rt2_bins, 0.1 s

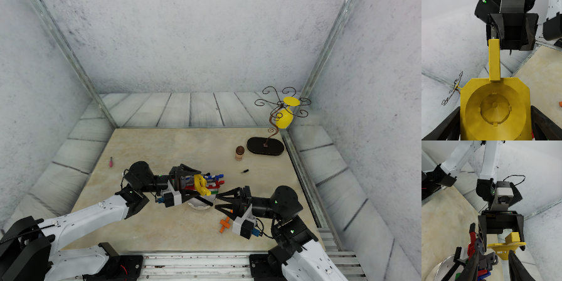R 138 -84 283, 13 99 -1, 55 -7 83, 35. L 208 -13 271, 0 -100 1, -59 -1 -80, 71. Camera -55 -55 792, 66 -1 -75, -1 -100 0

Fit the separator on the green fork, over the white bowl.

0 137 127 136 128 150 118 139 150 129 134 129 127 143 175
